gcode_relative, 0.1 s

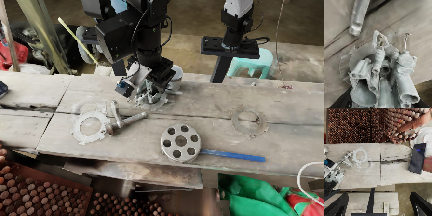R 279 -276 317, 47 -1 -88, 2 -100 2, 95. L 247 -21 44, 0 2 -100, -47 -88 -1, 72. Camera 574 52 430, -54 -7 -84, -13 99 0

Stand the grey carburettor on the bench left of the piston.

T2 G91 G1 X-0.3 Y0.3 Z18.9 A0.0 B0.2 C0.0 S54.7
